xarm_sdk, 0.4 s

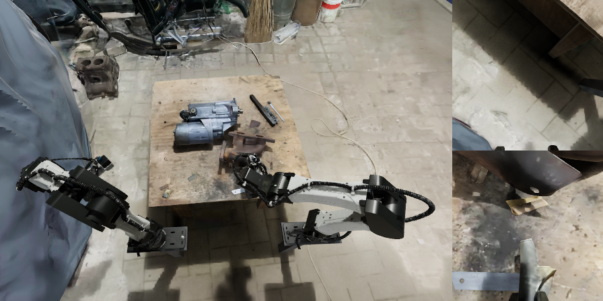R 179 -78 65, 52 11 -85, 23 -97 1, 12. L 179 466 93, 30 -30 -91, -69 -72 1, 29. Camera -142 49 900, 48 -3 -87, -4 -100 1
right.set_servo_cartesian([179.0, -77.8, 65.2, 179.1, -31.8, 13.7])
right.set_gripper_position(111)
left.set_servo_cartesian([178.8, 466.2, 92.8, 179.3, -25.1, -43.7])
left.set_gripper_position(258)

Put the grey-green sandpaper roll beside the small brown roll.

right.set_servo_cartesian([167.1, -12.1, 69.2, 179.1, -31.8, 22.7])
right.set_gripper_position(0)
left.set_servo_cartesian([178.8, 466.2, 92.8, 179.4, -25.1, -43.8])
left.set_gripper_position(257)
